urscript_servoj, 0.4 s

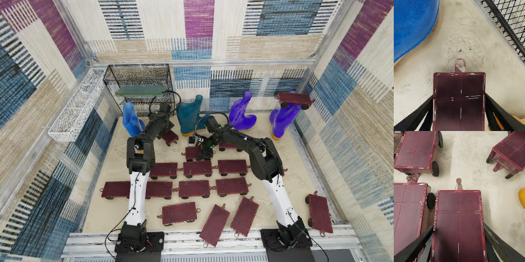R joints 31 137 111 -41 -34 -55, 415 54 40, -3 64 -77, 100 5 0, 75. L joints -9 143 125 -48 -15 -53, 578 263 38, 42 19 -89, 69 -70 18, 76. Camera -114 57 879, 63 0 -78, -2 -100 -2
servoj([0.5396, 2.3968, 1.9369, -0.7200, -0.5969, -0.9619]) # right
rq_move(50) # right
servoj([-0.1529, 2.4925, 2.1790, -0.8337, -0.2577, -0.9176]) # left
rq_move(44) # left

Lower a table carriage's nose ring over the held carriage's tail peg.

rq_move(79) # right
servoj([-0.1537, 2.4843, 2.2552, -0.9183, -0.2604, -0.9182]) # left
rq_move(64) # left
